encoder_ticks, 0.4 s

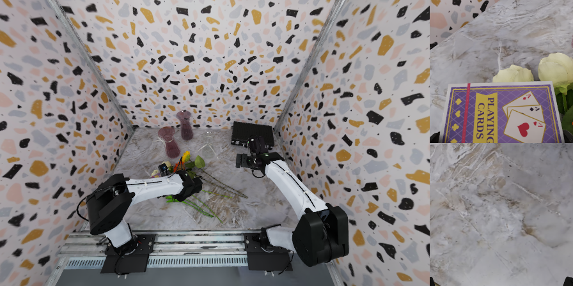R joints 13 80 61 -39 1 15, 344 -239 169, 53 7 -85, -4 -99 -11, 98. L joints -55 105 64 -76 -60 -109, 257 198 124, 57 69 -45, 70 -69 -17, 88. Camera -54 -52 793, 64 -3 -76, -1 -100 2
2192,2953,2739,1599,2062,2224,98,1428,3244,2777,1180,1367,809,88

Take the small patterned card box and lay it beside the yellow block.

2204,2998,2838,1464,1993,2254,98,1324,3305,2871,1154,1324,878,82
